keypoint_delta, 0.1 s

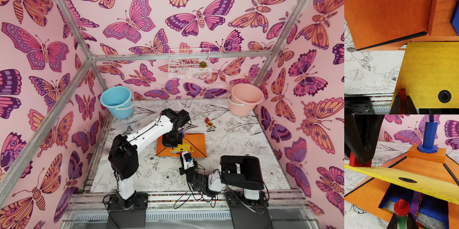R 42 780 328, -37 16 91, 93 -2 38, 10. L -10 717 351, 0 100 -7, 100 0 -4, 5. Camera 872, -1 78 63, 100 2 0

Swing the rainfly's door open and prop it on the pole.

R501503498502499502493500499 L500500500495500500505500500
